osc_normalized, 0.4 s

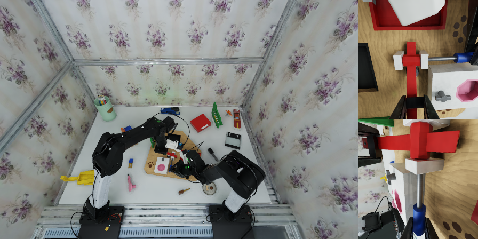R 211 -20 44, 20 82 -54, -8 -53 -84, 13. L 305 19 76, -6 -13 -99, -99 16 4, 22. Camera -127 -60 887, 64 -1 -77, -1 -100 0

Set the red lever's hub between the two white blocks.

[0.000, 0.000, 0.000, 0.002, 0.002, 0.008, 1.00, 0.064, 0.003, -0.001, 0.002, -0.051, 0.028, 0.21]
